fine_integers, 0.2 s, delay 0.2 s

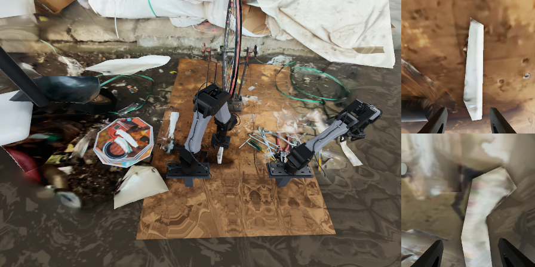R 257 -701 54, 3 -4 -100, 7 -100 4, 66. L 199 75 50, 0 0 -100, -24 -97 0, 52. Camera -496 191 1057, 62 0 -78, 0 -100 0
25682,-70077,5375,30962,1037,374,6625,19890,7470,5040,31159,-3816,54,5217

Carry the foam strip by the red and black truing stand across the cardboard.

24450,-70370,4814,31289,1327,9,6644,19893,7473,5040,31160,-3814,54,5162
